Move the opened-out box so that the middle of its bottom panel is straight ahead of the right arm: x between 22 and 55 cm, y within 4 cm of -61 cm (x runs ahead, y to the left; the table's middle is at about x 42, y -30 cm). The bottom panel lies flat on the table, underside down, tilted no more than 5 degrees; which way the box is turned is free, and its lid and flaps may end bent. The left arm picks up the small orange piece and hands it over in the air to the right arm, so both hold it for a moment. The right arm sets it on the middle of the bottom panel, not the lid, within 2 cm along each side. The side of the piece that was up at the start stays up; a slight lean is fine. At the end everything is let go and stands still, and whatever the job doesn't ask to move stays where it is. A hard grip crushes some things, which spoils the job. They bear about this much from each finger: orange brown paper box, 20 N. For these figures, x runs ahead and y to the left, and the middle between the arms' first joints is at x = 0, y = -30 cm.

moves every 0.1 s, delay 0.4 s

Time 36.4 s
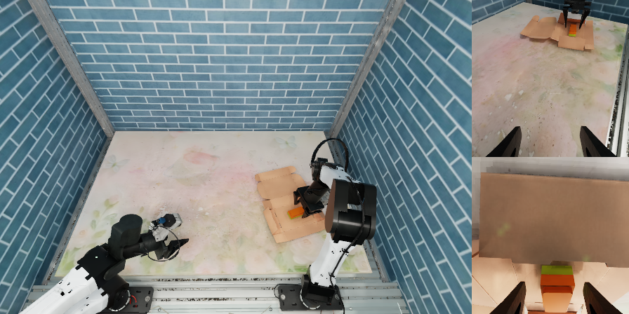C551 R568717355477597493534501406059 L461691321575548544550500414059

R492485486496501501500
R496492490497501501500
R497493494
R497493496
R498493497
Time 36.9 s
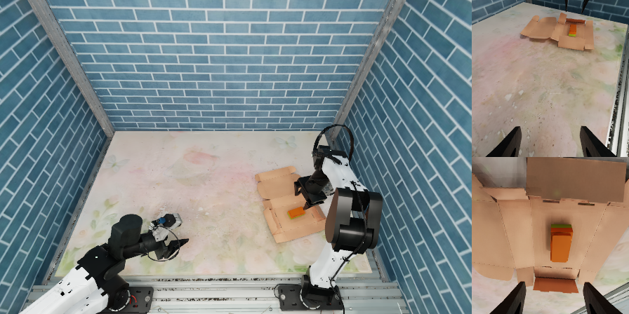C551 R565701355478597495535503406059 L461691321575548544551500414059

R498493498
R498494499
R498496500
R498498500
hold
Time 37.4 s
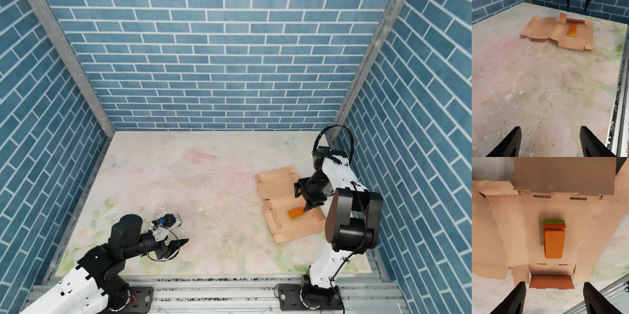C551 R565701353477597492534500406059 L461691321575548544551500414059

hold
hold
hold
hold
hold
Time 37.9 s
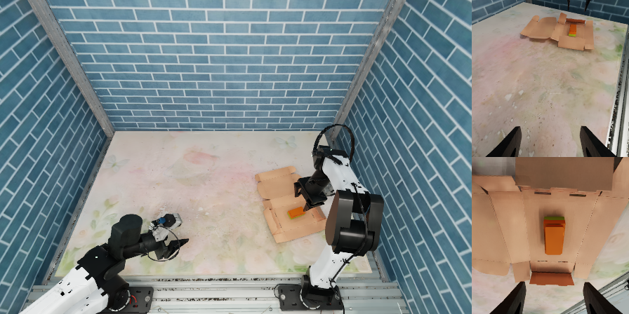C551 R564699353477597493534501406059 L461691321575548544551500414059

hold
hold
hold
hold
hold
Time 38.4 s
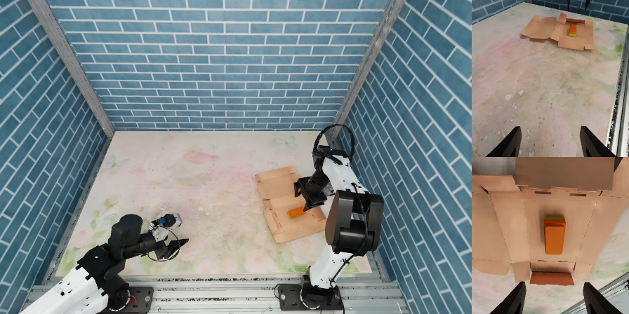C551 R564699353477597493534501406059 L461691321575548544551500414059

hold
hold
hold
hold
hold
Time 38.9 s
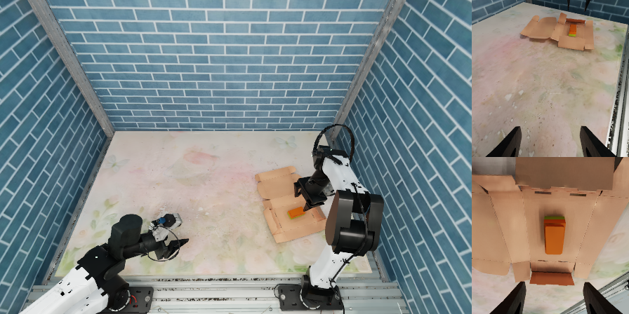C551 R564699353477597493534501406059 L461691321575548544551500414059

done
